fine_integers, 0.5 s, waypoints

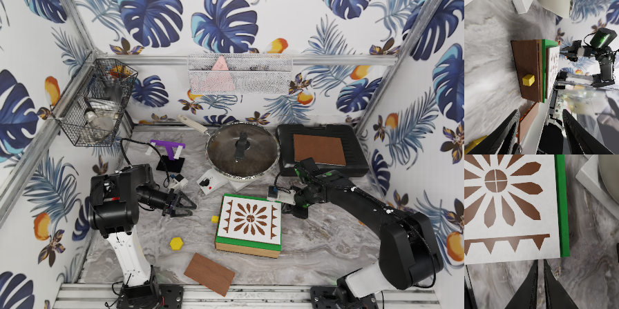R 265 -138 101, 6 41 -91, 98 -18 -2, 8. L 257 194 116, -15 -93 -33, -4 -33 94, 61. Camera -122 54 902, 62 0 -78, 0 -100 1
26505,-13791,10128,-21684,-18016,-4583,786,25713,19371,11641,19074,-1412,-1201,6121

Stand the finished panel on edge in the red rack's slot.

29449,-10184,9915,-21718,-17984,-4822,818,25713,19371,11641,19074,-1409,-1204,6036
